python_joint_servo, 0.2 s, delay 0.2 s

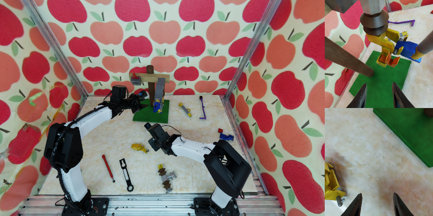R joints 47 99 58 -10 9 -1, 317 -11 70, 54 32 -78, 65 -74 14, 48. L joints -19 113 88 -9 29 43, 493 51 196, 53 -70 -48, -84 -39 -37, 40. Camera -59 -56 798, 65 0 -76, 0 -100 0
right.servo_j([0.816, 1.735, 1.004, -0.180, 0.161, -0.023])
right.gripper.move(0.048)
left.servo_j([-0.332, 1.972, 1.539, -0.165, 0.511, 0.750])
left.gripper.move(0.040)

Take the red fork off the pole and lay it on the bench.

right.servo_j([0.857, 1.681, 1.114, -0.650, 0.011, 0.253])
right.gripper.move(0.049)
left.servo_j([-0.381, 1.823, 1.363, 0.181, 0.191, 0.429])
